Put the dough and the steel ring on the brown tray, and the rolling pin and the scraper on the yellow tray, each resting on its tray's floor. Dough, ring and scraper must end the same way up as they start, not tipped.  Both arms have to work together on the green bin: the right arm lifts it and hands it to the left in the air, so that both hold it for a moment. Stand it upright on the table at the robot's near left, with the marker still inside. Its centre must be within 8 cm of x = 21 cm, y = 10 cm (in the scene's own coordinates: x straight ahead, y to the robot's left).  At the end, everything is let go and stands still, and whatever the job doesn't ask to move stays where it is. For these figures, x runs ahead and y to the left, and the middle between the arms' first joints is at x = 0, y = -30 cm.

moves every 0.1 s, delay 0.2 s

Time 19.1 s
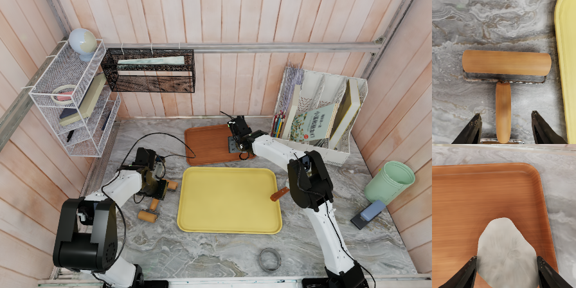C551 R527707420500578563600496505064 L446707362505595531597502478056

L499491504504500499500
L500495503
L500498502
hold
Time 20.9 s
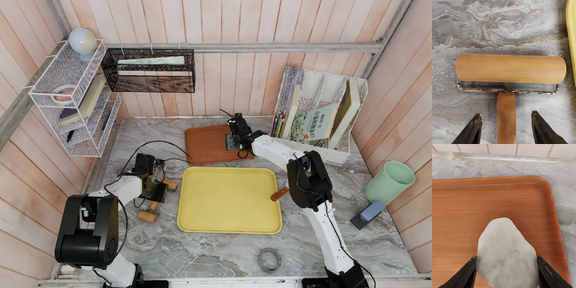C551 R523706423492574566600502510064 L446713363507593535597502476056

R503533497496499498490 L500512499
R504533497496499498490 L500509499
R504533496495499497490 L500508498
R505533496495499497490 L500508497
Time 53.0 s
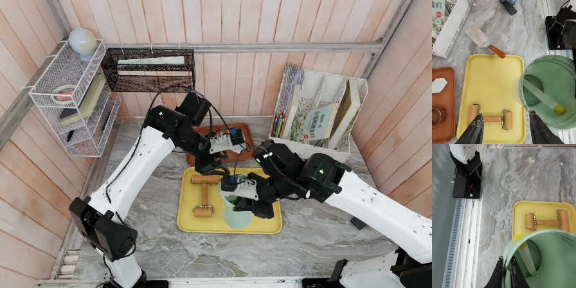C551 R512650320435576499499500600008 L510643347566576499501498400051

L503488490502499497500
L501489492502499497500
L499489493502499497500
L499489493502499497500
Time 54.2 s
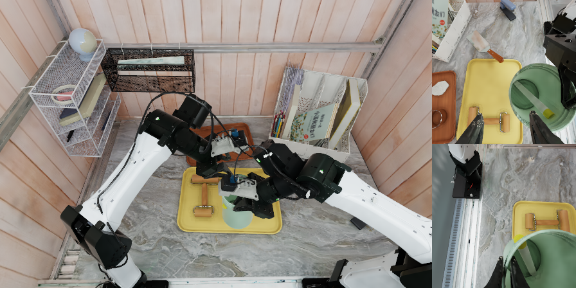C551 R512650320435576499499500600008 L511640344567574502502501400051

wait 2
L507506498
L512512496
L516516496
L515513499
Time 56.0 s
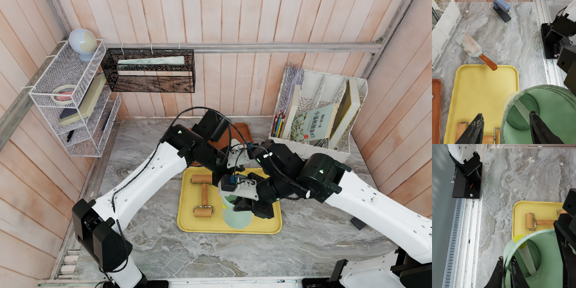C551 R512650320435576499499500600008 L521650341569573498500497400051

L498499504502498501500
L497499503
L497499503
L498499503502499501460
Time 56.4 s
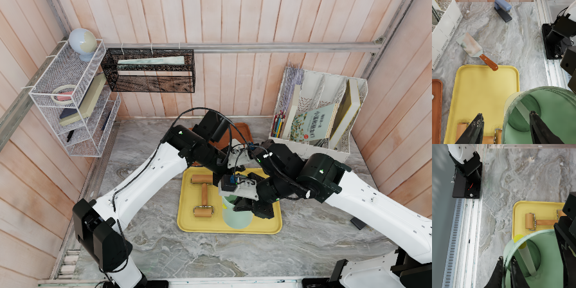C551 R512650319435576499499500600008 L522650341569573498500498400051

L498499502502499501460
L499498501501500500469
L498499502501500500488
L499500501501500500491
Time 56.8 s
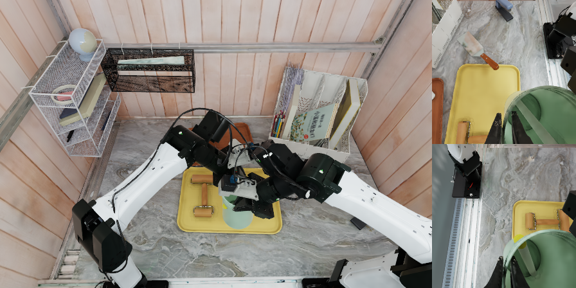C551 R512650320436577499499500600008 L522650341568573500501499400011

L499500500501501500491
L500500500501501500491
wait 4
R499499500501500500538
R499499500501500500538
R500499501501501500526
hold
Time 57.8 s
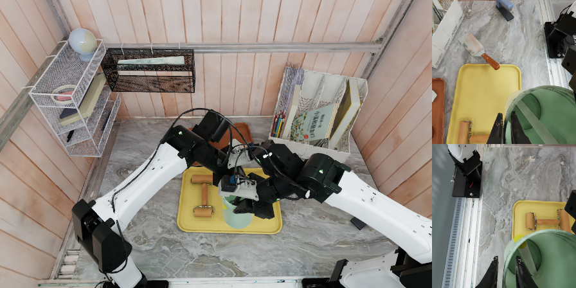C551 R512650320436577499499500600032 L521650342568574500500500400009

L501499499
L501499499
R507492500 L501499499
R513485500 L501499498
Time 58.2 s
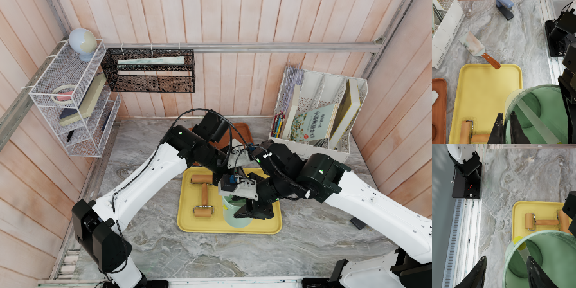C551 R512650320435576499499500600045 L521650342567574501500501400009

R523475500 L501499498
R530469499 L501499499
R539475498
R544484494498497498500
R544502495495502496500 L491500498499496500492
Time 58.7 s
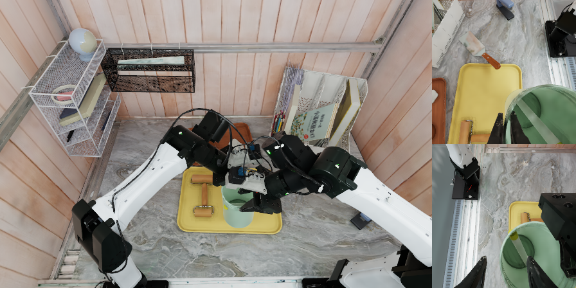C551 R517641321434575503502497600045 L521650342567574501500501400009

R540513498494508495500 L482502498500492500492
R530520502493514494500 L469504499500487500492
R523526506492518492500 L461502503502483499492
R517526512492523492500 L458502506504480499492
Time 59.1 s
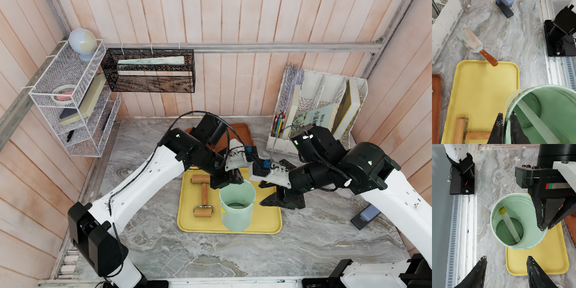C551 R529639322435576508509497600045 L518652340567574501504497400009

R516526517492526492500 L458504508504479500492
R516524520494528492505 L459505509504479501492
R516522521495529493505 L459506510503478501492
R516523521496529493500 L458507510503478502492
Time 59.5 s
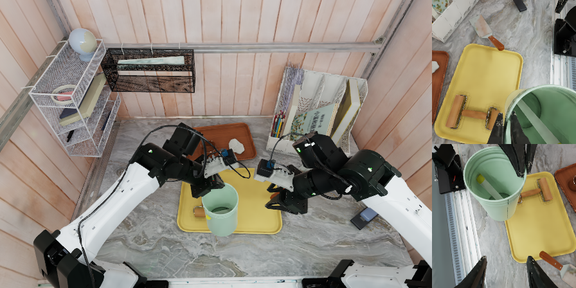C551 R534645324442581514528503596046 L504653338567573513522497403009

R516523521496530493500 L457507509503478502492
R516522521496530493500 L456507508503479502492
R517522521496530494500 L455508508503479502492
R516523521495529494500 L455508508503479502492
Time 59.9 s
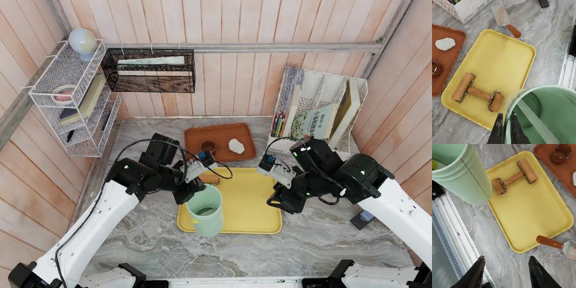C551 R539651330453585525553505584049 L491655338562573527542497409009

R516524520494529494500 L455509507502479502492
R516524521494529494500 L455509506502479502492
R516526521493529494500 L455509505501480503492
R517527520493530494500 L455510504501480503492
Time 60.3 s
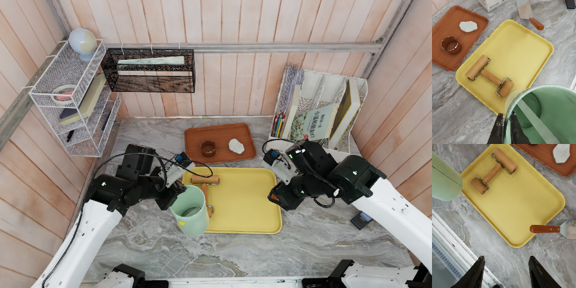C551 R542656334464588531574507567049 L476658338555573541561498421009

R519527521493530495500 L454511503500480503492
R519527520493530495505 L454512501499480503492
R519526520492530495505 L454512500499481503492
R519526519492530496500 L455512499499482503492
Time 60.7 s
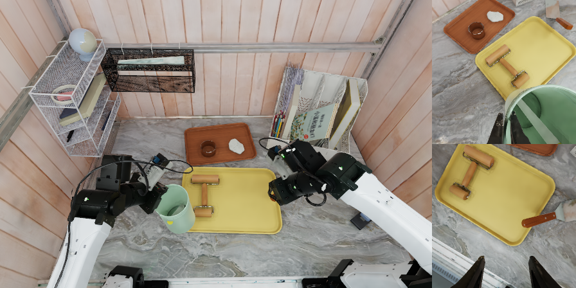C551 R546662339475591533589508545051 L462660339545572553577499436009

R519526518492530496500 L456512499498483503492
R520525517493529496500 L458511498498484502492
R519526516492529496500 L458511498499485502492
R520526516492529496500 L458512497499485502492
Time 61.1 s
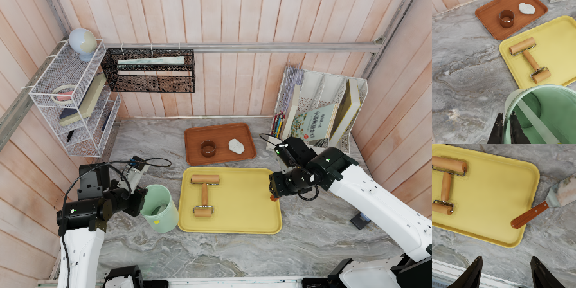C551 R550669345487594531599509514054 L445662339528573563591500459009

R520526516492529497500 L459511497499486502492
R520524516492529497500 L460510498499486501492
R519523516492529497500 L459510499500486501492
R519522516492529497500 L458511500500486501492
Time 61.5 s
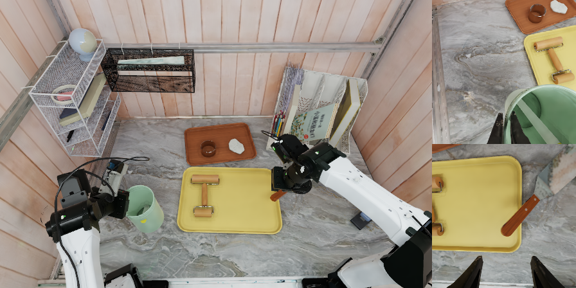C551 R553675349494596527599509490054 L433665338516573566597500477009

R518520516493528498500 L456510501500485502492
R519519515493528498500 L456509502501485503492
R518519515493528499500 L455510503501485503492
R517519514492527499500 L458514503501486503492
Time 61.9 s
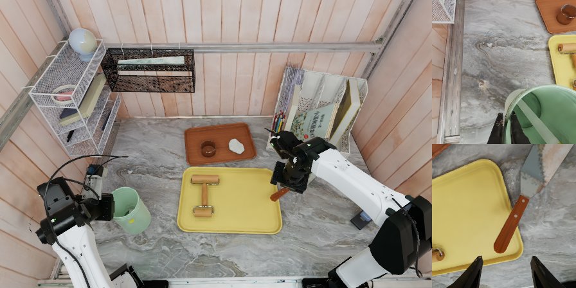C551 R557681354500598520592507462054 L420668336504574567600498496009

R515518511492524499500 L463516503500488503492
R513515507493520499500 L469516503500490503492
R511513504493517499500 L477515503500493503492
R510511502494514499500 L483515502500495503492
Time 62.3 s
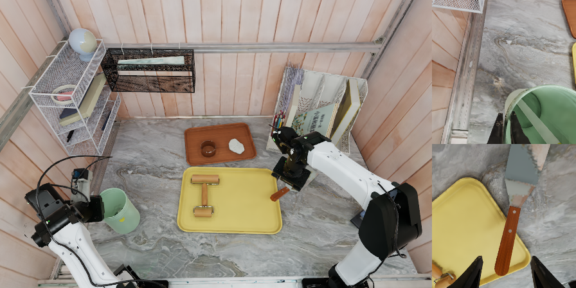C551 R562687359504599513578505438054 L409674336495573568599498511009

R509510502494511499500 L488515502500497503492
R509510500494509498500 L489513501499497503492
R508509500495507498500 L490509501499498504492
R507507498495505498500 L490508501500498504492
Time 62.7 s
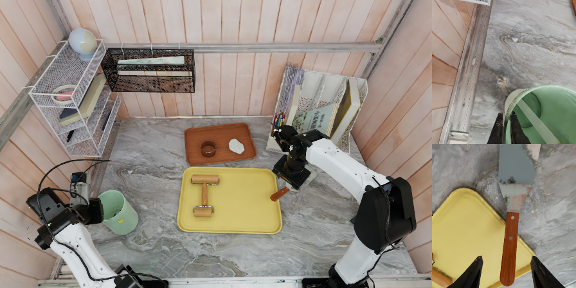C551 R563688361504599511571505430054 L407678336493573568599497513009

R507506497495503498500 L490509501499498504492
R507505497496502498500 L491510501499498503492
R507506497496502498500 L491507501499498503492
R507506497495502497500 L491505501499498503492
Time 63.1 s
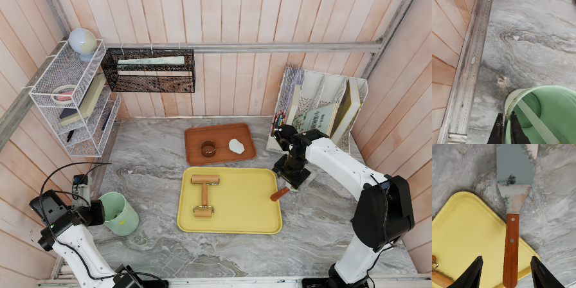C551 R563689362503599511568505427054 L407681337493573568599498513009

R506505496496501497500 L492504500499498503492
R504503496497500498500 L492503500499498503492
R504501496 L492503500499498503492
R503500497 L492502500499498503492
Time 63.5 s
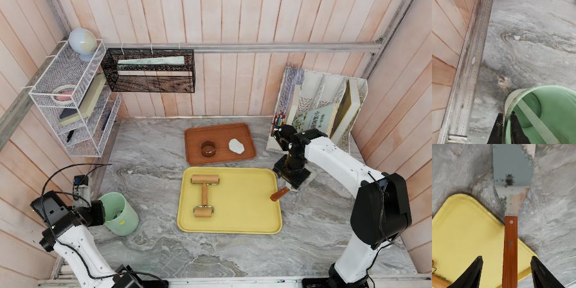C551 R564690362504600508567503426054 L406682337492573568599498513009

R502500498 L493502500499498503492
R502500498 L494502499499498502492
L495502499
L497502500
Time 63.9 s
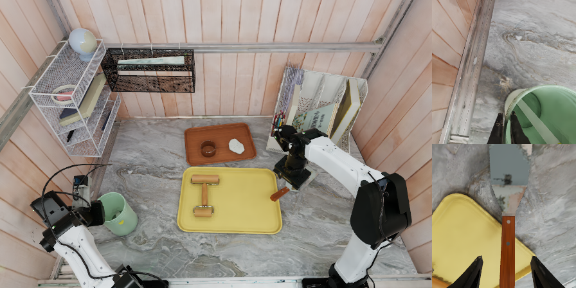C551 R564691361505600507567502426054 L405682337491573568599500514009

L498501500
hold
hold
hold
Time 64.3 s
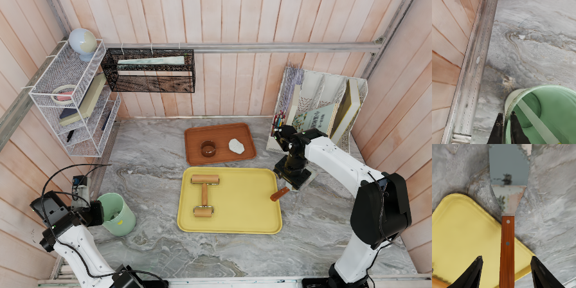C551 R564691361505600507567502426054 L404682337489573567599501515009

hold
hold
hold
hold
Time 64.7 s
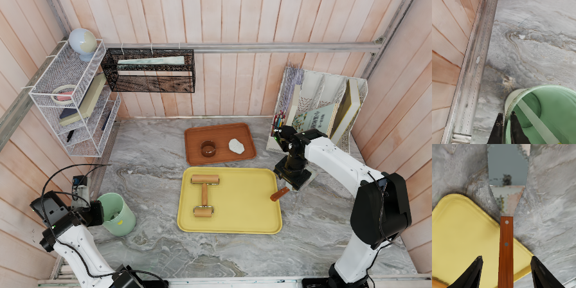C551 R565691361506600506567501426054 L404682337489573567599501515009

R500507501500501500500 L501500500500500500537
R501515501 L501500500500500500537
R501525502 L501500500500500500525
R500528504
R498527507
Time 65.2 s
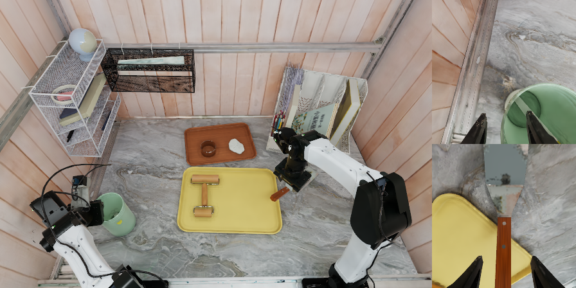C551 R565695359506600505567499426054 L404682337489573567599501515044

R497519508
R497518509
R497518507
R498519505
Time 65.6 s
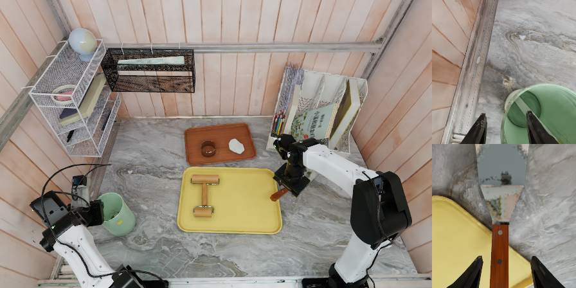C551 R566699359506600506567500426054 L404682337489573567599501515044

R498520504
R498516504
R498516504
R498516504
